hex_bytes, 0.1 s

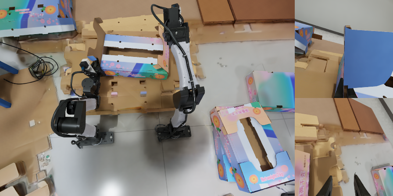R 196 649 624, 47 55 69, 85 -48 -19, 33. L -260 792 529, 2 -13 99, 95 -30 -6, 3. Camera 1017, 3 93 36, 100 -3 0

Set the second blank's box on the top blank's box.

80F79C7DB81E8137CFA2B800800800800800800FFF
